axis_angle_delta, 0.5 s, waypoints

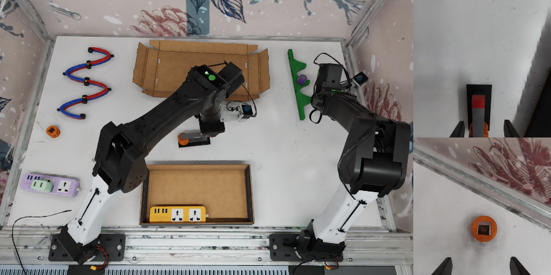R 445 -456 56, 36 -64 -68, -86 -50 1, 55. L 331 -38 92, 1 -8 -100, -99 -15 0, 37. Camera -12 -4 847, 38 -2 -92, 0 -100 2

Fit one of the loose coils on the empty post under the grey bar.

right position: 0.0 -0.4 0.1; rotation: -0.45 -0.42 -0.79 1.6; gripper: 5.6
left position: 0.1 0.0 0.0; rotation: 0.36 -0.86 0.36 0.2; gripper: 3.6
